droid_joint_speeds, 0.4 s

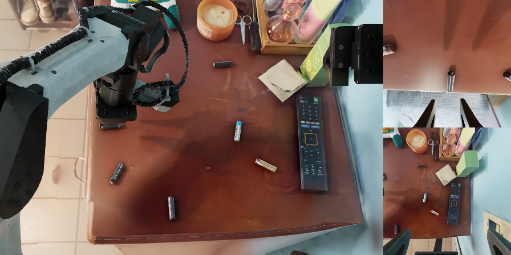R joints -13 78 98 -83 -5 -12, 280 -278 317, 47 -2 -88, 0 -100 2, 94. L joints -28 117 87 -65 -9 56, 329 86 54, -1 19 -98, -100 -9 -1, 30. Camera 10 -6 732, 39 -8 -92, -4 -100 7

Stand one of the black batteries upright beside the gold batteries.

[0.00, 0.00, 0.00, 0.00, 0.00, 0.00, 0.00, 0.00, 0.00, 0.00, 0.01, 0.00, 0.01, 0.68]
